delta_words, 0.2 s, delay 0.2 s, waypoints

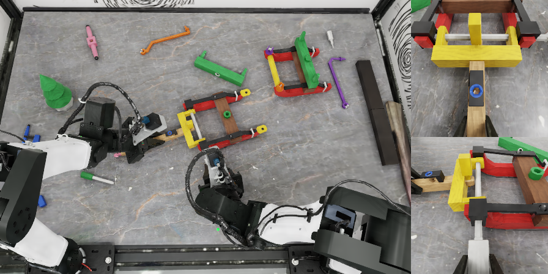R 28 812 232, -27 51 81, 94 -2 33, 20. L -108 823 309, 76 60 26, 32 1 -95, 16. Camera 853, 2 93 36, 100 -2 0

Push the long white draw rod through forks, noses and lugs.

R left 9 up 3 away 14 tipaway 1 cw 1 tipleft 2 close 2 L down 1 tipaway 0 close 5
